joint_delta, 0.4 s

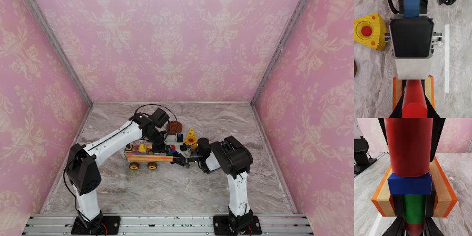R joints 23 120 38 64 -66 -17, 293 -20 62, 1 99 -13, 100 -1 0, 26. L joints -40 109 98 -63 17 48, 293 -3 146, 0 -39 -92, -100 1 0, 22. Camera -114 -57 872, 64 1 -77, 0 -100 -1

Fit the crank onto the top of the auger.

R500498500496499498490 L498487522474500498489
